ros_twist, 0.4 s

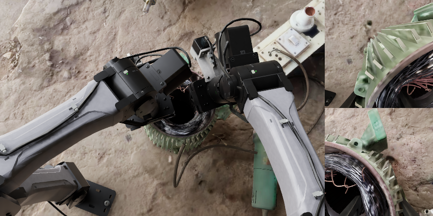R 310 9 146, 15 33 -93, 70 -70 -14, 53. L 226 104 142, 16 -5 -99, 61 -78 14, 52. Camera 44 10 815, 28 11 -95, 35 -94 0

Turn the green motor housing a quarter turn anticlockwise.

right_twist: {linear: {x: 0.009, y: 0.023, z: 0.001}, angular: {x: -0.02, y: -0.03, z: 0.41}}
right_gripper: {position: 0.013}
left_twist: {linear: {x: -0.021, y: -0.010, z: -0.003}, angular: {x: -0.03, y: 0.02, z: 0.39}}
left_gripper: {position: 0.013}
